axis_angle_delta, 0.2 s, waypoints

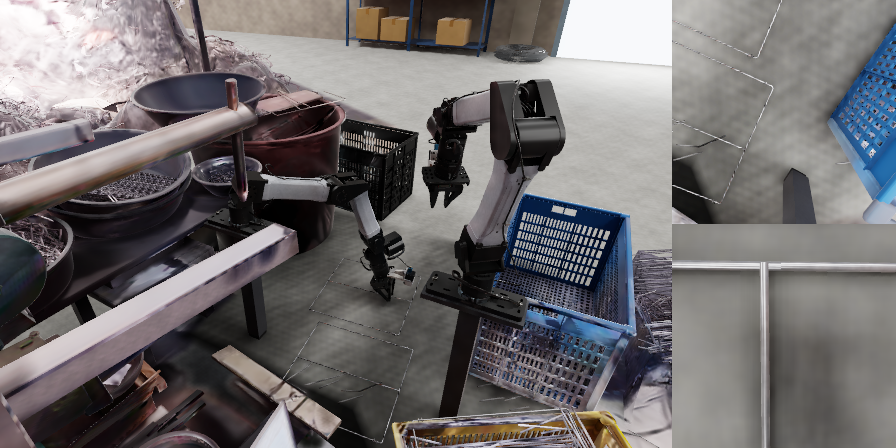R -354 0 16, -2 34 -94, 99 11 2, 35. L -197 164 507, -16 -10 -98, -50 87 -1, 31. Camera 744 374 1013, -75 -40 -52, -47 88 0

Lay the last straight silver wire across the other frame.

right position: -1.4 0.4 6.0; rotation: 0.41 0.91 -0.06 0.7; gripper: 3.5
left position: 0.0 0.0 0.1; rotation: -0.06 -0.11 0.99 0.4; gripper: 3.1
